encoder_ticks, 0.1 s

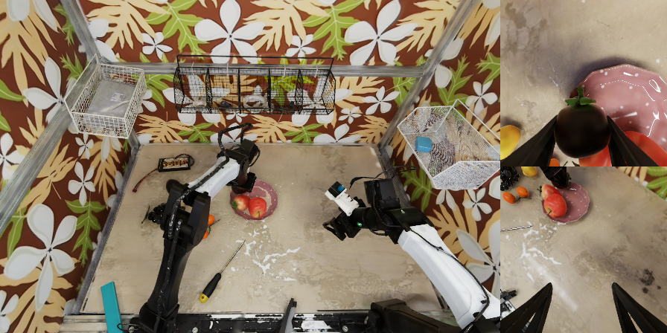R joints 8 66 52 -44 -20 -28, 277 -205 169, 43 40 -81, 67 -74 -1, 83. L joints -27 132 112 -53 -6 -9, 473 92 64, 29 -3 -96, -30 -95 -6, 64. Camera -96 72 885, 63 -2 -78, -1 -100 1
2142,2795,2642,1546,1825,1728,83,1741,3550,3324,1448,1979,1950,64

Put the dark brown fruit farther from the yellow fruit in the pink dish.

2142,2795,2642,1546,1825,1728,84,1741,3557,3306,1480,1970,1952,59
